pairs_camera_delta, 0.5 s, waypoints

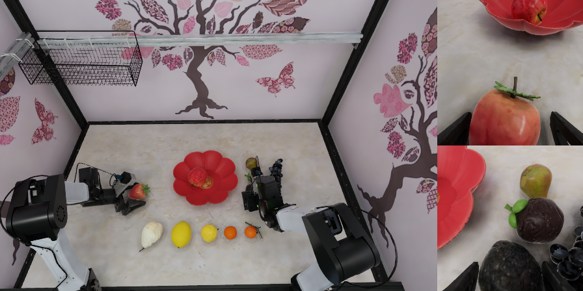R 131 176 962, -19 -12 97, 96 -21 16, 72. L -302 184 972, 79 3 61, 44 67 -60, 85. Camera 889, 0 -64 -77

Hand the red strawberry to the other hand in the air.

R: position x=+3 y=+3 z=-32 rotation rx=-2.4 ry=-3.5 rz=-0.6 grip=+1 | L: position x=-6 y=-12 z=-6 rotation rx=+1.9 ry=-1.8 rz=+0.8 grip=-51
